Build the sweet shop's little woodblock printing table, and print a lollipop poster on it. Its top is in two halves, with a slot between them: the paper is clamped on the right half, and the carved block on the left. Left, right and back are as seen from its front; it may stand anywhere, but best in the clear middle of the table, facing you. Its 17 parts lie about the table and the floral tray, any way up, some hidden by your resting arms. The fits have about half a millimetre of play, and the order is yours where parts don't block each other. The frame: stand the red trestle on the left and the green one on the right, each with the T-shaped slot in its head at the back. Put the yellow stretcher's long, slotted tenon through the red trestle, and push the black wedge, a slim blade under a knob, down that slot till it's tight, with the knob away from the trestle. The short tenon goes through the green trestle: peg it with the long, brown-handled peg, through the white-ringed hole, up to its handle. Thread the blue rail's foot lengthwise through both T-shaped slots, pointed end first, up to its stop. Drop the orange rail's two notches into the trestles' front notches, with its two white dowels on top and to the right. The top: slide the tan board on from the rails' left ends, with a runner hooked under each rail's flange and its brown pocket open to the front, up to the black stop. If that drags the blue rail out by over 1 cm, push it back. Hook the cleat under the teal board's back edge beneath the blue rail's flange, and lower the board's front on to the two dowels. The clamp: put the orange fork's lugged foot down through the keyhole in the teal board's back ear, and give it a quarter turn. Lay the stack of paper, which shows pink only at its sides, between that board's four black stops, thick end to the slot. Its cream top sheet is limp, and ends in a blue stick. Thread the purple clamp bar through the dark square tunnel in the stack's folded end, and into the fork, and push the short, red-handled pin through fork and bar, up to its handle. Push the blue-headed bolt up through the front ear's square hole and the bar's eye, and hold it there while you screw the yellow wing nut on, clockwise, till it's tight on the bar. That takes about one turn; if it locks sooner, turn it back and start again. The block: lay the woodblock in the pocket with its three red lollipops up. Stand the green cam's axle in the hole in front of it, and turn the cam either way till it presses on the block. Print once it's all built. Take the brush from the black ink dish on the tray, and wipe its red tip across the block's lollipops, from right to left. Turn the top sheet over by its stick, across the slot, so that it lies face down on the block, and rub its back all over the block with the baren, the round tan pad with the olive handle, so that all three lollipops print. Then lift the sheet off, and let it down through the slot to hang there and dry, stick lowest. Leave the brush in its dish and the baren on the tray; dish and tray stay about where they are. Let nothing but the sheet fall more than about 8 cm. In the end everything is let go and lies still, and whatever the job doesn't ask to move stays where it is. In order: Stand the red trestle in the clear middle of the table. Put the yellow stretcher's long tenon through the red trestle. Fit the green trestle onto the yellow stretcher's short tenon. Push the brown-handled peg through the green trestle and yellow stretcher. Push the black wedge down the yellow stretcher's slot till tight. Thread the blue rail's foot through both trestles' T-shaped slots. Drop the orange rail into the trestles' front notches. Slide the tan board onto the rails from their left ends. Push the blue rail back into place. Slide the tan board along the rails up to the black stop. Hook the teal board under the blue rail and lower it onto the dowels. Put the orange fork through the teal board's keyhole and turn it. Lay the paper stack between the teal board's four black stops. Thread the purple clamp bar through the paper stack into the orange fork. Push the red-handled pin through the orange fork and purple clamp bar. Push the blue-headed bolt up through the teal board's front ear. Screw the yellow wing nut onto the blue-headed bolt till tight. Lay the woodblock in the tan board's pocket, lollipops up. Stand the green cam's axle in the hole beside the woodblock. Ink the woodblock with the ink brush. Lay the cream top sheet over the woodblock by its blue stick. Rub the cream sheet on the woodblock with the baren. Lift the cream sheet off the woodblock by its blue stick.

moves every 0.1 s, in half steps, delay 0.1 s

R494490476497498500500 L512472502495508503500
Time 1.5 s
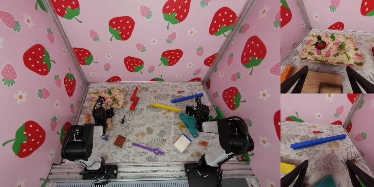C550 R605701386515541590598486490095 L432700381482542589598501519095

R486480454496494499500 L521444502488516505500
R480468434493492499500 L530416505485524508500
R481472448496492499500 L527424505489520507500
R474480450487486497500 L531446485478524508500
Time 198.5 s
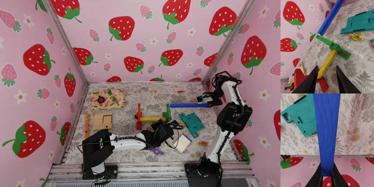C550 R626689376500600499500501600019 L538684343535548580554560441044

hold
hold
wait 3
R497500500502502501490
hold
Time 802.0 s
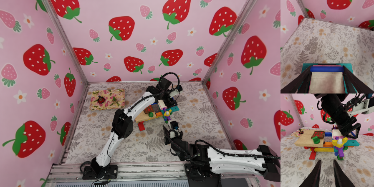C550 R539672332471526592595499530032 L561676379570569521528500404074

L500502500500500500495
L499502502500500500505
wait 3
L490476499501500496500
L480450499502500491500
L470428495502500488500
L462406486503500487500
L447388482503500487500
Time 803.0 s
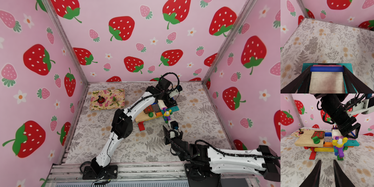C550 R539672332471526592595499530032 L560674379570568521528500404074

L436380477503502490500
L425390474502502491500
L418408473
L411430472
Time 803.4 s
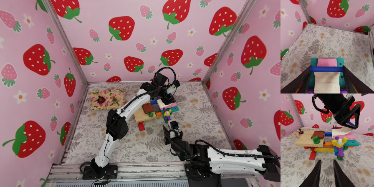C550 R539672332471526592595499530032 L553660377574564522528500404074

L408442470
L405454470
L404458469
L405466470501500498500
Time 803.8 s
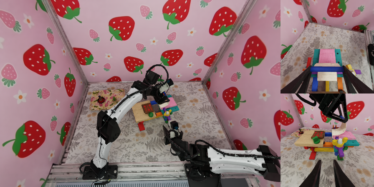C550 R539672332471526592595499530032 L540656373573565521528499404074

L405474470
L414482472
L427486475
L441486479504500495500
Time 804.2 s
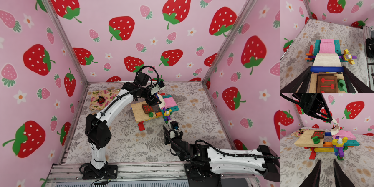C550 R539672332471526592595499530032 L528657370572566521528499404074

L460482485504500495500
L466482487505500494500
L468484489505500494500
L466486487504500495500
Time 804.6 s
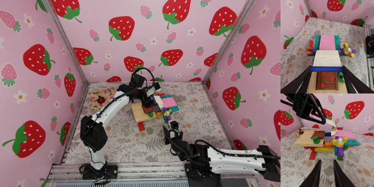C550 R539672332471526592595499530032 L523660369572566520528499404074

L469480487505500494500
L471480488504500493500
L471480488504500493500
L472480490505500494500
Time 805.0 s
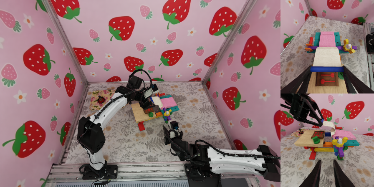C550 R539672332471526592595499530032 L520661368572566520528499404074

L475480489504500495500
L479478490504500495500
L484474491504500495500
L484476491504500495500
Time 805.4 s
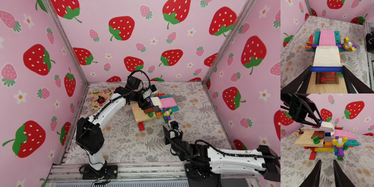C550 R539672332471526592595499530032 L519662367572566520528499404074

L484476491504500495500
L484476491504500495500
L488476493
L494484495
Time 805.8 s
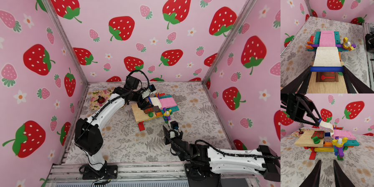C550 R539672332471526592595499530032 L518659367574564521528500404074

L497498497
L498506499
L498506499
hold
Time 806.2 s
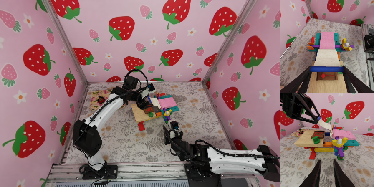C550 R539672332471526592595499530032 L517658367574564522528500404074

hold
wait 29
L484508497
L468516491
L456524487
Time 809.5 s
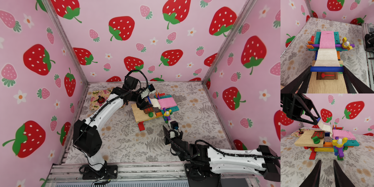C550 R539672332471526592595499530032 L516661366573565521528500404074

L453520487
L461520491502502494500
L470526493502502494500
L478528495502502494500
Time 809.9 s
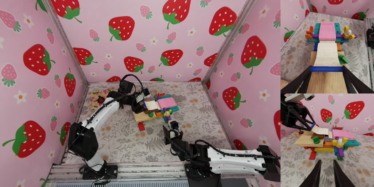C550 R539672332471526592595499530032 L508668364571567521528500404074

L486526498504502493500
L493510499502502491500
L496502502502502491500
L499498502502502491500
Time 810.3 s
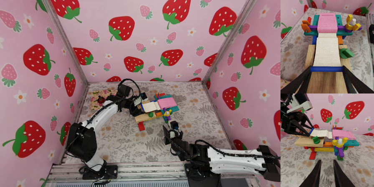C550 R539672332471526592595499530032 L506674363571567521528500404074

L497500500502502491500
L497502500502502494500
L497500500502502494500
L500498500502502494500
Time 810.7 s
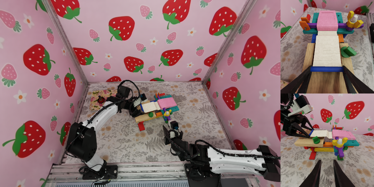C550 R539672332471526592595499530032 L505676363571567521528500404074

L499500502501500493500
L500502500501500493500
L500498500501502493500
L500494500502502494500
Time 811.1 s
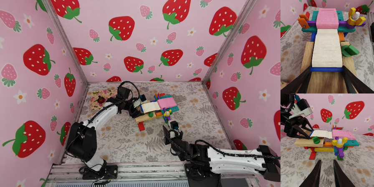C550 R539672332471526592595499530032 L505678363571567521528500404074

L500490500502502494500
L500490500502502494500
L500490500501500493500
L500490500
